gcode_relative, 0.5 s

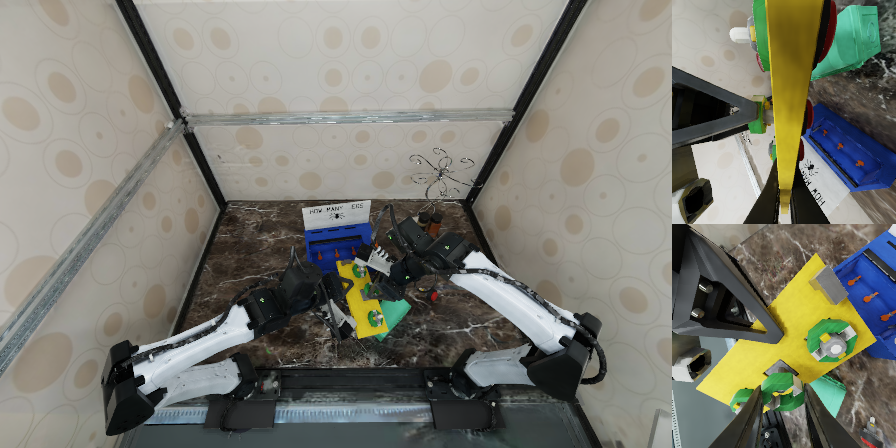R 180 -53 249, 2 57 -82, 90 -37 -24, 39. L 194 12 248, 48 -74 -47, 2 55 -83, 8. Camera -135 40 883, 65 1 -76, 0 -100 -1

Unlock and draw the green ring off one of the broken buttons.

T1 G91 G1 X1.0 Y0.8 Z-0.5 A0.0 B0.0 C-0.1 S25.8
T2 G91 G1 X-0.1 Y0.0 Z-0.4 A-0.1 B0.3 C-0.1 S0.0
